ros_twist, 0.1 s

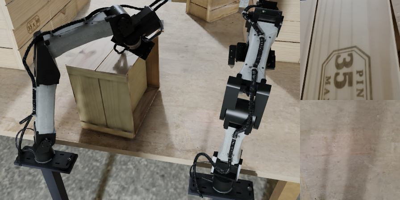R 276 -348 316, 47 1 -88, 0 -100 -1, 94. L 325 51 330, 79 16 -59, -12 -91 -40, 91. Camera -586 -181 855, 75 14 -64, 19 -98 0

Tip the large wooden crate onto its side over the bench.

right_twist: {linear: {x: 0.019, y: 0.122, z: 0.023}, angular: {x: 0.02, y: -0.04, z: 0.21}}
right_gripper: {position: 0.052}
left_twist: {linear: {x: -0.011, y: -0.090, z: -0.042}, angular: {x: -0.29, y: 0.12, z: -0.14}}
left_gripper: {position: 0.094}
